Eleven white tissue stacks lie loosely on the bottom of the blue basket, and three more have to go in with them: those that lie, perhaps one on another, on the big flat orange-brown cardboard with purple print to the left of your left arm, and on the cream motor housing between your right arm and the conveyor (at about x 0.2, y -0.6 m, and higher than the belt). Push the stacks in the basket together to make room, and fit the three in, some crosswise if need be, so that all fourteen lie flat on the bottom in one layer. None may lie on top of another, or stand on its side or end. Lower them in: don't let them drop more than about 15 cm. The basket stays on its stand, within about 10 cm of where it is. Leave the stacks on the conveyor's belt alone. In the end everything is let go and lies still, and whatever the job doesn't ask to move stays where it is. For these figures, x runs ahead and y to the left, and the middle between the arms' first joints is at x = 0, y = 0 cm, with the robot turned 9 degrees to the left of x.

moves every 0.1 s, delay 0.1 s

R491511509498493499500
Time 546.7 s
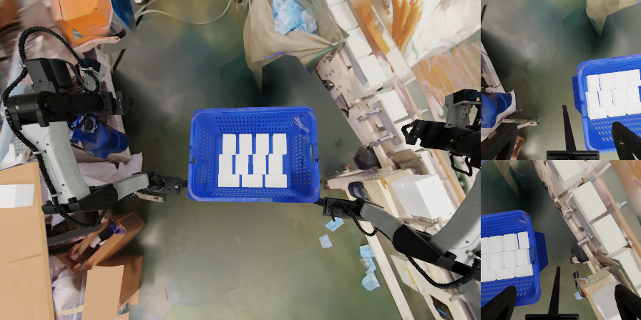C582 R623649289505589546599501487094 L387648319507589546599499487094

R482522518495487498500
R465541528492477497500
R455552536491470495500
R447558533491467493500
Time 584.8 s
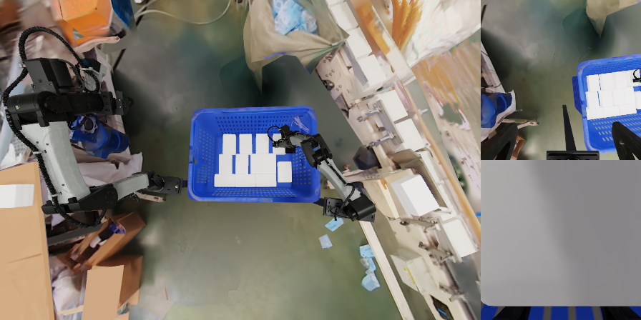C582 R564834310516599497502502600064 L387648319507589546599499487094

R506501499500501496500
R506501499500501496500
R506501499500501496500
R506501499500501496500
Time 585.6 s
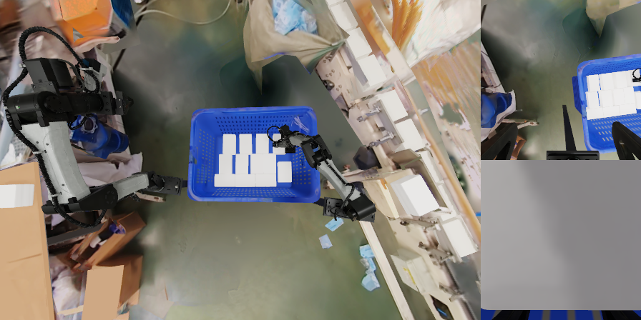C582 R564834311517598497502502600064 L387648319507589546599499487094

R504501498
R504501498
R503501497
R502501497
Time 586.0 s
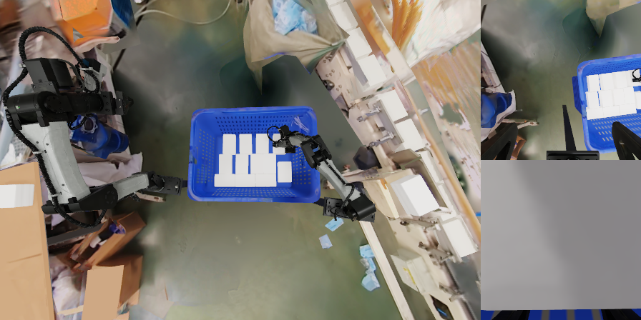C582 R565834311519598498503501600064 L387648319507589546599499487094

R501501497
R501500497
R500500497
R501500498
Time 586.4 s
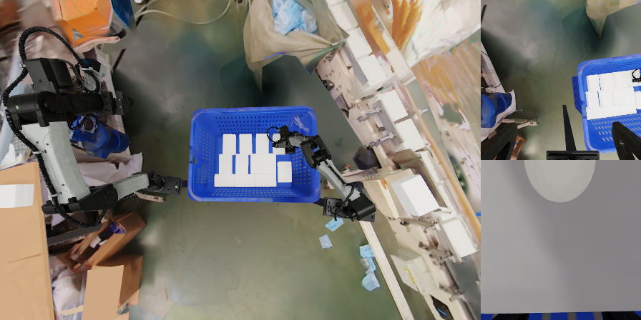C582 R565834310520598499502501600064 L387648319507589546599499487094

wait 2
R492495505500501504500
R483492510501501507500
R470489514502500511500
R457487517503500516500
R443485521504499521500
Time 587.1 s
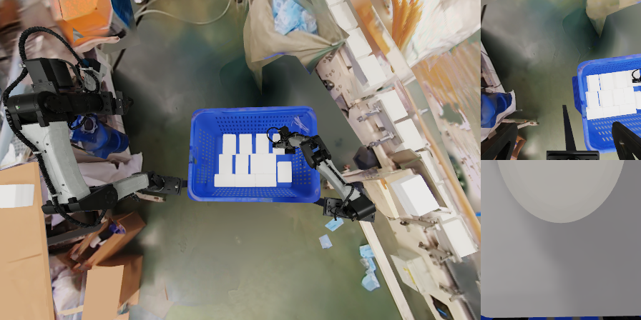C582 R564835309518598498503502600064 L387648319507589546599499487094

R431482525505498525500
R418479529507497530500
R406475534509495534500
R399472537511494538500
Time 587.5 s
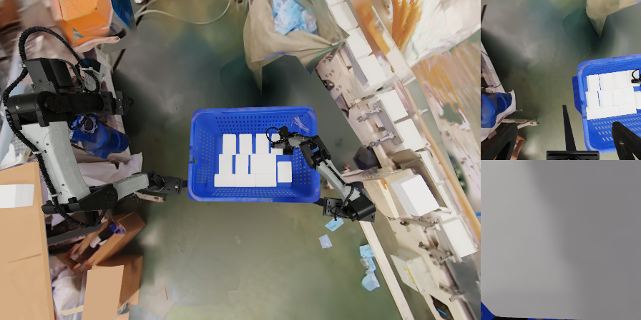C582 R558835307508599494506505600064 L387648319507589546599499487094

R397468539512493540500
R412469539513494534500
R422469540513494529500
R433470539513494524500
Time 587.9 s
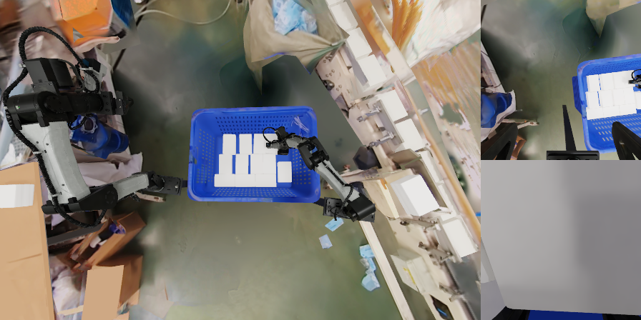C582 R547835307491599493506507600064 L387648319507589546599499487094

R439470539513494521500
R443470538513494520500
R443470538513494519500
R444471538513495519500
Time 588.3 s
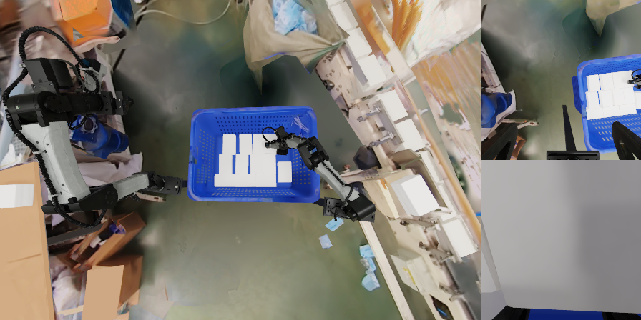C582 R545835307488599493505508600064 L387648319507589546599499487094

R445471538513495519500
R449472537512495518500
R455473536511496516500
R461475535511497514500
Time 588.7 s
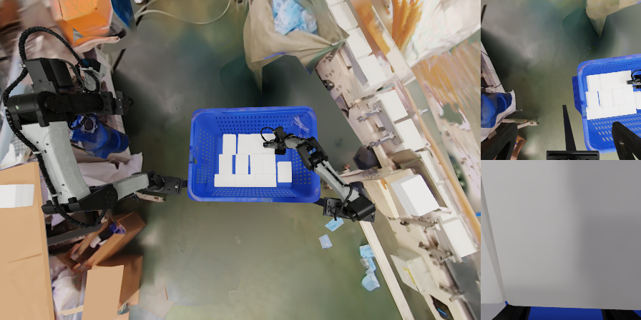C582 R541834308484598494503506600064 L387648319507589546599499487094

R463476535511497513500
R463476534511497513500
R464476535511497513500
R476480528510498510500
R488484521509498507500
R508486510507499502500
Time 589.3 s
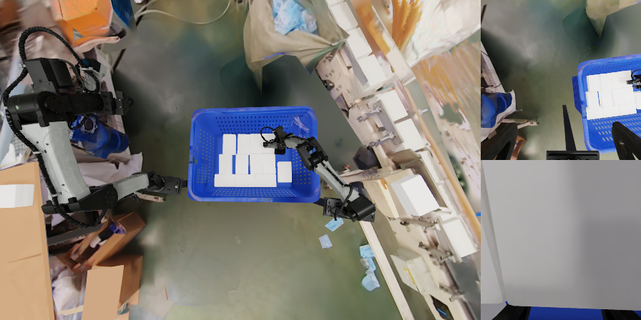C582 R540834308483598494503506600064 L387648319507589546599499487094

R529490498503501497500
R528469496502501493516
R524451495501501490516
R520432498501501489523
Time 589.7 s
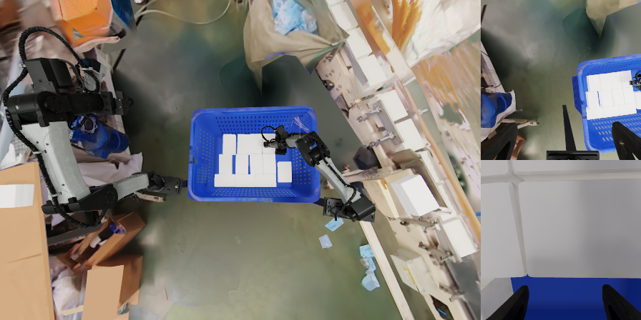C582 R541824307481598495502505600075 L387648319507589546599499487094

R516421507504502490515
R517420504503501490508
R523425496501502490500
R529431488498502489500
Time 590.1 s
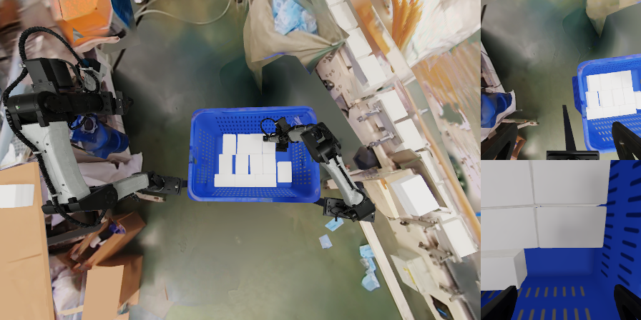C582 R537793312480598501501499600093 L387648319507589546599499487094

R535434480494503487500
R540435480493503486500
R542433481493504486500
R551434482493505485500
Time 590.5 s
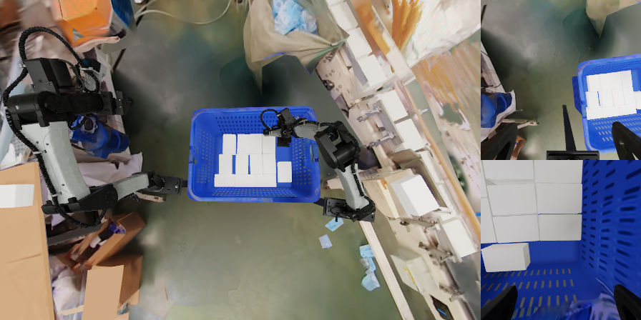C582 R536765314478597505501495600093 L387648319507589546599499487094

R559436483492506485500
R571441484492507485500
R580446485491508484500
R588451482491508484500
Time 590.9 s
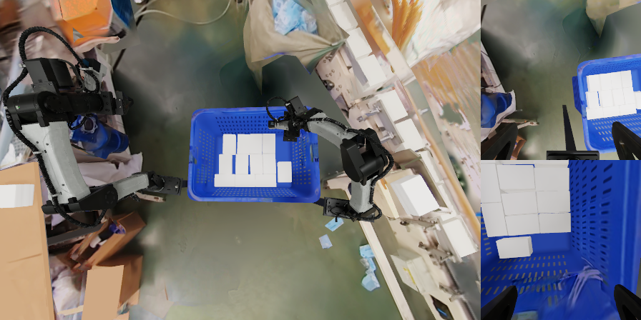C582 R541735316477597509505492600093 L387648319507589546599499487094

R589454480491508484500
R592457474491508484500
R594460470491508484500
R597466462490508485500
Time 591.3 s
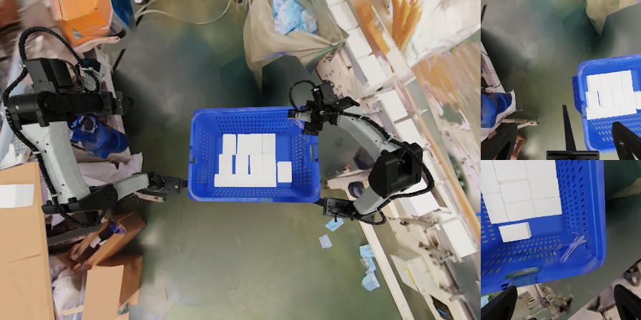C582 R560712317480597513513489599093 L387648319507589546599499487094

R597471457490509485500
R597477448489509485500
R593481442489510486500
R590485434489511486500
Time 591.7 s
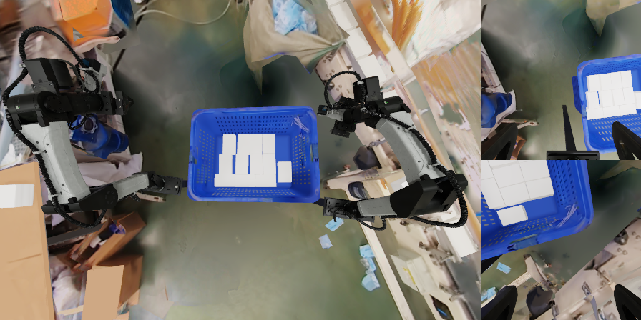C582 R585694311485597519524485596093 L387648319507589546599499487094

R586487430489512487500
R583492425489514488500
R580495422489516489500
R577502418489519490500
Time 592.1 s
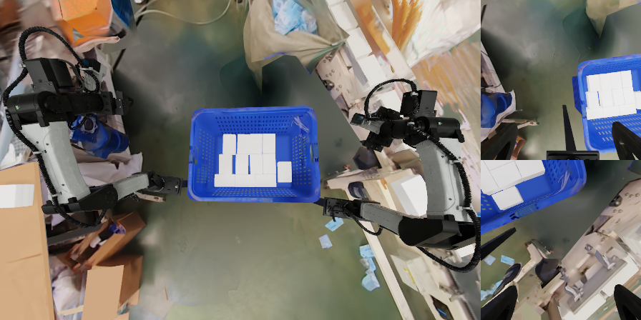C582 R609682296493596526538479590093 L387648319507589546599499487094

R573505417489521491500
R569510418490523493500
R566513421491524494500
R560518424492525495500
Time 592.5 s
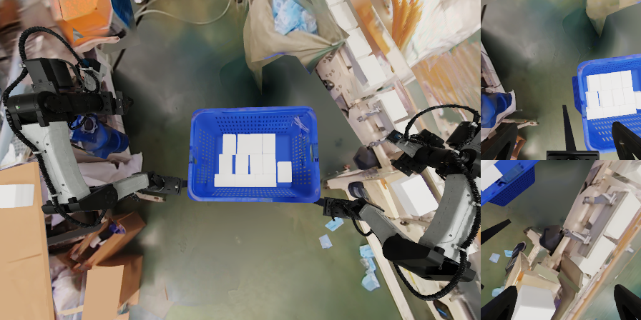C582 R632676275508595531559470575093 L387648319507589546599499487094

R555521427494525496500
R547524431495523498500
R544525435496523498500
R537533445495519503500
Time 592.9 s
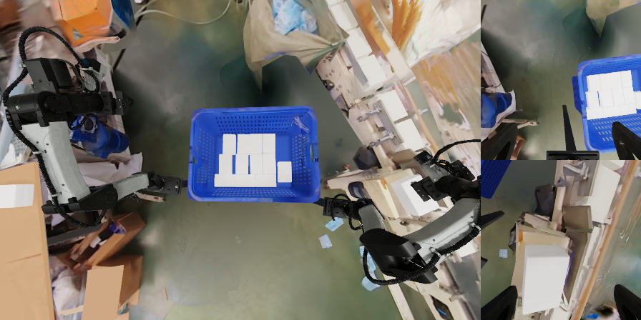C582 R650677253524593527578465553093 L387648319507589546599499487094

R532542451494516509500
R520553468492509517500
R511562480491504524500
R502551489492500521500
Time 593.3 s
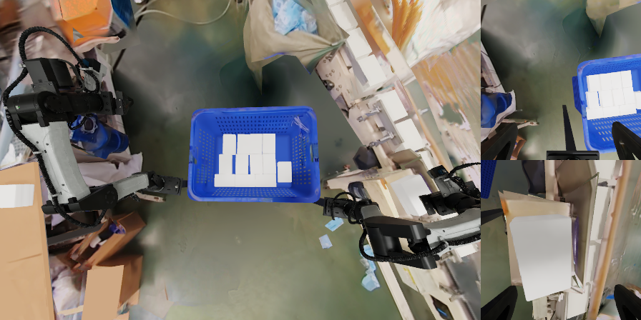C582 R660685241523595521587471539093 L387648319507589546599499487094

R498535489494501514500
R495522489495501508500
R493519488495501507500
R493519488495501508500
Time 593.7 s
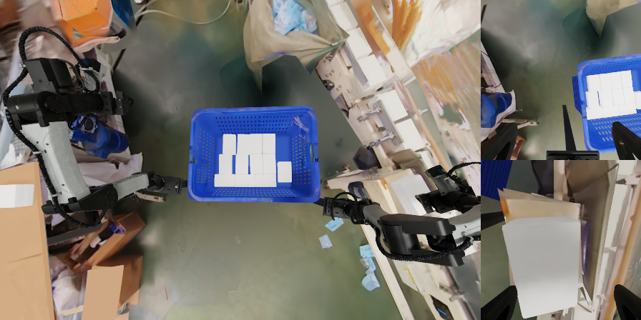C582 R662691241515597519589479540093 L387648319507589546599499487094

R492519488495501508500
R493517489495502507500
R495513490496501506500
R498507493496501503500
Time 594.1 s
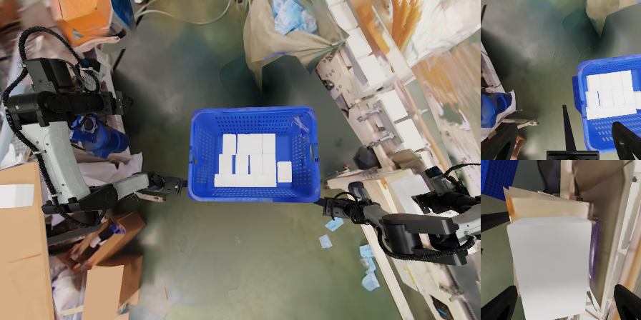C582 R660695240510598518590483540093 L387648319507589546599499487094

R500503494497501501500
R500501496
R499501497
R499501498
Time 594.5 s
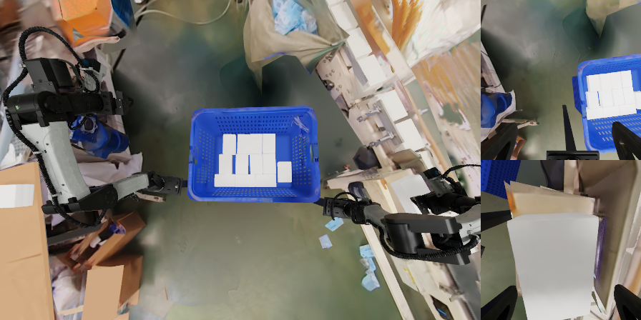C582 R660696239509598516590485540093 L387648319507589546599499487094

hold
hold
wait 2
R499508500499500505500
R499517500498500509500
